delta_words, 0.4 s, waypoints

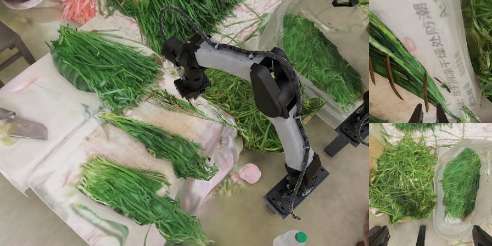R 464 633 735, -28 89 36, 76 -2 65, 93. L 23 884 546, -1 100 -1, 89 1 45, 18. Camera 941, 0 89 46, 100 0 0

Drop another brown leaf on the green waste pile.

R right 0 L down 24 near 2 tipnear 1 ccw 1 tipright 1 open 1
